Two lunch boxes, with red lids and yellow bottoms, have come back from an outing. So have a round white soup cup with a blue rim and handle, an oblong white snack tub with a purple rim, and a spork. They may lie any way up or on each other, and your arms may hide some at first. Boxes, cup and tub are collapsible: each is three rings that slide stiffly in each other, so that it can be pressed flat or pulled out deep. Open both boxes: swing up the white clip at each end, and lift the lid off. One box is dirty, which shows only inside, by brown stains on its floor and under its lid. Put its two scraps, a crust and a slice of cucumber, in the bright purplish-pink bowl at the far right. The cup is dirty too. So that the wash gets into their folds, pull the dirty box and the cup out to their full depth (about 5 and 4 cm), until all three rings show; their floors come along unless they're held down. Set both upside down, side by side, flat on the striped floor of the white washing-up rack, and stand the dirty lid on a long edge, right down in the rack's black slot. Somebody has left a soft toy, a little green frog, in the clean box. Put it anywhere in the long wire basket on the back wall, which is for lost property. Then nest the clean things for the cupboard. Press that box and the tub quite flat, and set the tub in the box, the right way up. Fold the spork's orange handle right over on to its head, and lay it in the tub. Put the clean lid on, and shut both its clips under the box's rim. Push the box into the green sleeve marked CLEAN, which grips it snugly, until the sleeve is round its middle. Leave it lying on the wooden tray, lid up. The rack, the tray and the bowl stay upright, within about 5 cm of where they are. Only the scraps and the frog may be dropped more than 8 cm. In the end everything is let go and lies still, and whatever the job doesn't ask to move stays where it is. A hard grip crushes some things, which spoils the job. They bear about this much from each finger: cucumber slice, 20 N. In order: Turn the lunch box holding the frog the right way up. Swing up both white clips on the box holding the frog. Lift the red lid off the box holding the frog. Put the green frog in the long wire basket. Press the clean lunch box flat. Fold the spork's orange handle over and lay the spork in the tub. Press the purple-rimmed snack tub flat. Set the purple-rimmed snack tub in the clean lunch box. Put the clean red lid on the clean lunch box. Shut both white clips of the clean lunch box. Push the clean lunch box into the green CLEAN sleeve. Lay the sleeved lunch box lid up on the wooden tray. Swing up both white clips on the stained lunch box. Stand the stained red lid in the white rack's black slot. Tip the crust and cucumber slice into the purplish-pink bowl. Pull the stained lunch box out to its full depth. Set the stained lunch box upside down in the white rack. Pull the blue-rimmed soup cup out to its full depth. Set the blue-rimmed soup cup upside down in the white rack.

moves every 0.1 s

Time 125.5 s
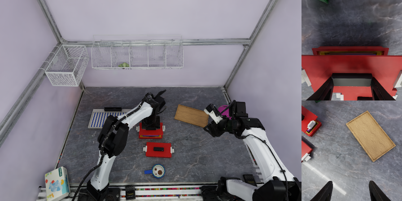C550 R577680353468582547581498559057 L504711367501600510600500497060

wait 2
L499503500
L500506500
L500507499
L501508500
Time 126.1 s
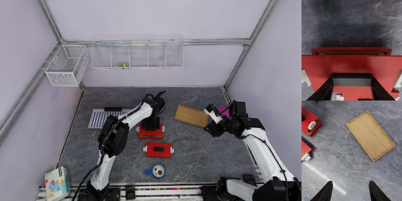C550 R577680353468582547581498559057 L504713367500600509600500498060

L501508500
L501508501
L501508501
L501508501
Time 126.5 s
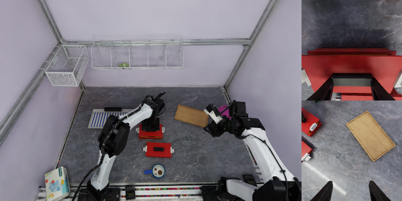C550 R577680353468582547581498559057 L504715367500600509600500498060

L501508501
L501508501
L502508501
L501509501
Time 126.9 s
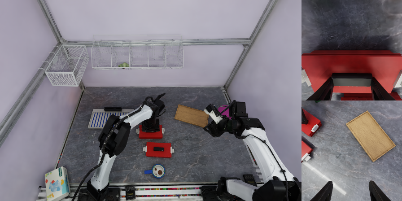C550 R577680353468582547581498559057 L504718367500600509600500498060

L501506501
L500500500
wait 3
L501501498
L502501496
L502502493
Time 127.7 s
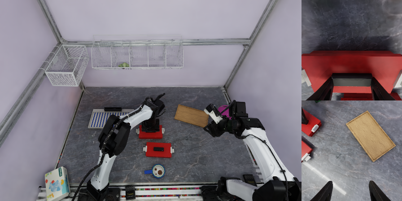C550 R577680353468582547581498559057 L504718367501600510600500498060

L502503490500501499500
L498503489
L495504489
L493504489497501501500
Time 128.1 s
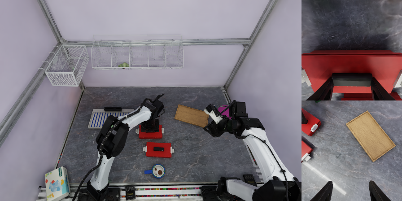C550 R577680353468582547581498559057 L504717367502599513600498498060

L494506489495501503500
L494508488492501504500
L495509489491501505500
L496511491490501505500
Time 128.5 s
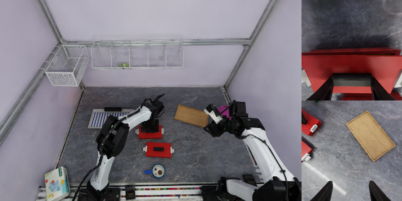C550 R577680353468582547581498559057 L503718366501599511600499498060

L496510493492501504519
L497509493494501503519
L497507493495501503513
L496507493495501503500
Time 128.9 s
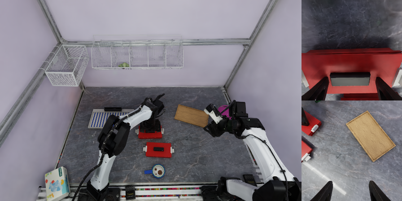C550 R577680353468582547581498559057 L504718366501600508600499498077

L496507493495501503500
L495507493495501503500
L495507493495501503500
L496507493496501503500
L495507493496501503500
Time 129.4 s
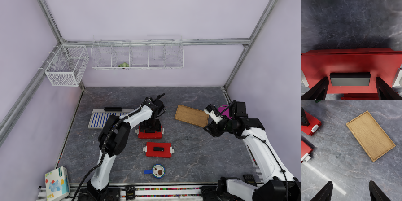C550 R577680353468582547581498559057 L504718366501600508600499498077

L495507493496501503500
L496507493496501503500
L496507493496501503500
L496506495496500503500
L496506497496500503500
L497506499497499503500
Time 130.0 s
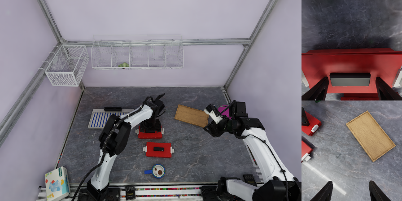C550 R577680353468582547581498559057 L504719366500600506600500498077

L497506501497499502500
L498506503
L498506506499498501500
L498506506
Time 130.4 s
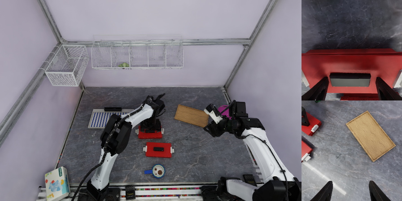C550 R577680353468582547581498559057 L504719366499600504600501499077

L498505505
L498506505
L498505505
L498506505
L498506505
L498506505
L498505505
R478508505499491497538 L496488501499499501500
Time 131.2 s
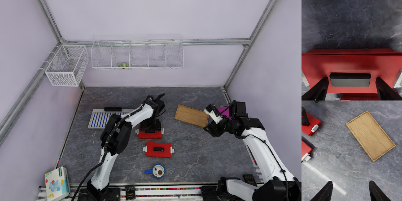C550 R577680353468582547580498559065 L504719366499600504600501499077

R457515511498482493538 L493470497498499502500
R438523514496474491520 L480457499499496501494
R434526516496472489500 L470448501501494498494
R436525515497473489500 L452451501503491496488
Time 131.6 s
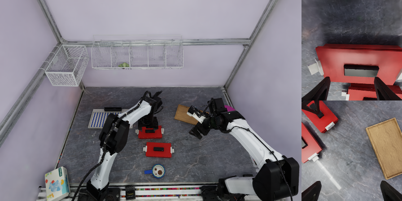C550 R559688355463588531561497579094 L497713366497600500600503504071

R436524514498473489500 L440451503505490493488
R437524513497472489500 L433463499505490493488
R438526511496471488500 L432476499505491494488
R439527509495471488500 L438493498504492495488
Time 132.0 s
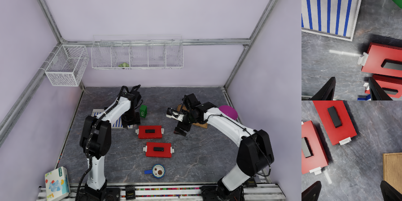C550 R537695361465592518534495594094 L473705366500600499598500521052

R440529503493470487500 L443503500505493495488
R442529502494471487500 L467500504506497496488
R444528503495473488500 L488493508508501496488
R460534499495480490500 L504486511509504497488
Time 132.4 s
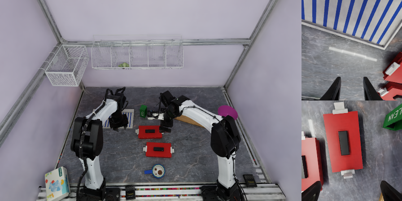C550 R515702366469595508506494600094 L459710365502600497596499529035

R475541494495487492500 L508485508508504497488
R494534489494493493500 L507485506507504498488
R500522490495496495500 L507485505507503498488
R501512492497497496500 L506487505506503498488
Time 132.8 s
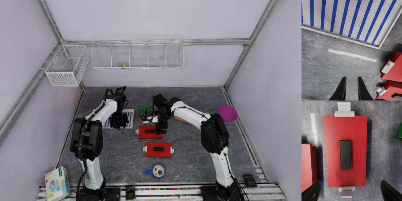C550 R512709366472596503499497600094 L461707366503600501596496527017

R501509493498498497500 L504491503505502499490
R501509493498498497500 L501497502502501500492
R501509492497498497500 L500500501500500500494
R501509493497498497500 L500502499499500500495
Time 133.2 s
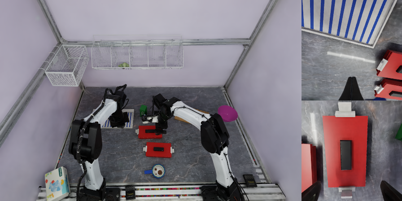C550 R511709366472596503498496600094 L462705367504600504597495525001

R501508493497499497500
R502506495498500498500
R502502497
R502500498 L499502499499500500504
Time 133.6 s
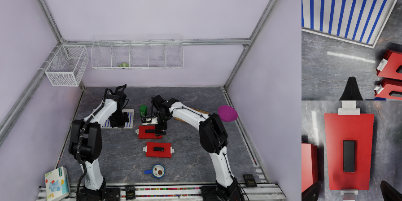C550 R511711365474597501497498600094 L462705367505600504597495525000

R502500498 L500502499
R502500498 L499502499
R502500498 L499502499
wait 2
R500497501
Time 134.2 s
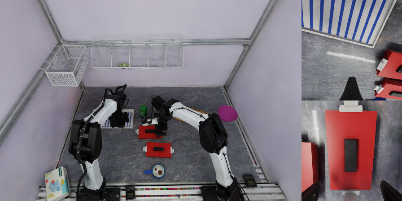C550 R512712364475597500497499600094 L462705367505600504597495525000

R500497501
R500497501
R500497501
R500497501
R500497501
R500497501
R500497501
R500497501
R500497501
R500498501
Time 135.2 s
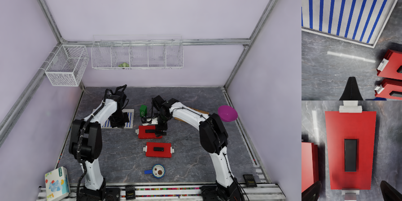C550 R512711364475597500497499600094 L462706367505600503597495525000

hold
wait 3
R497507501
R494513502501500501500
R494515503
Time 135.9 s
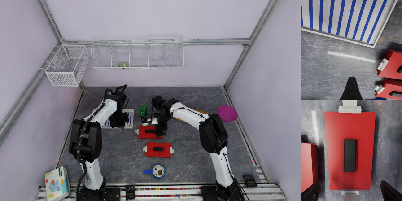C550 R512712364474597501497498600094 L462706367505600503597495525000

R494517502
R493517501
R494519500499500499500
R494517499
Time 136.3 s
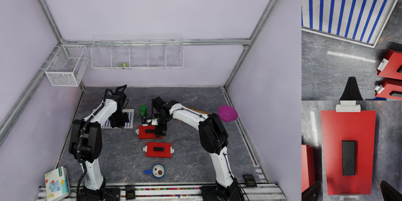C550 R511714364473596502498497600094 L462706367505600503597495525000

R494518499
R494521499
R494524499
R495527498
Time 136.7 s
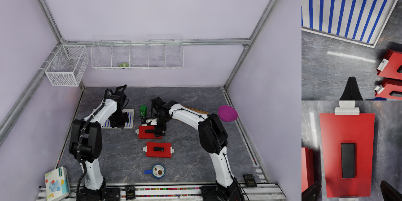C550 R510714365473596503498497600094 L462706367505600503597495525000

R496525497498499498500
R497522497498499498500
R496519498
R497518498
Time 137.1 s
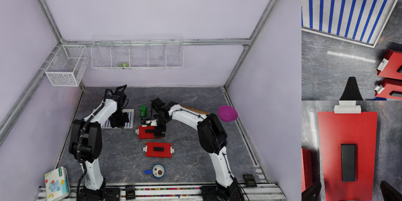C550 R510716365473596503498497600094 L462706367505600503597495525000

R497518498498499498500
R497518498498499498500
R498516498498499498500
R498509499
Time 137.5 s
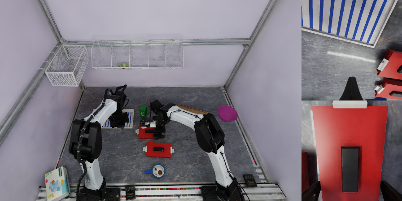C550 R510720364475597500497499600094 L462706367505600503597495525000

R499502501
R499498501
R499498501
R500498501
R500498501
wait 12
R500499500500500500494
R500499500500500500494
